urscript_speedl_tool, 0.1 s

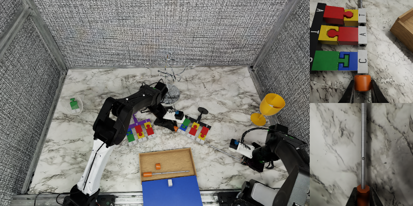R 385 819 257, -21 97 12, 49 0 87, 17. L 89 820 422, 62 70 -35, -49 -1 -87, 23. Camera 844, 0 82 57, 100 0 0

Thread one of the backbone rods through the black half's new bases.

speedl(in_tool([0.000, 0.000, 0.000, 0.00, 0.00, 0.00]), a=5) # right
rq_move(255) # right
speedl(in_tool([0.000, 0.000, 0.000, 0.00, 0.00, 0.00]), a=5) # left
rq_move(255) # left
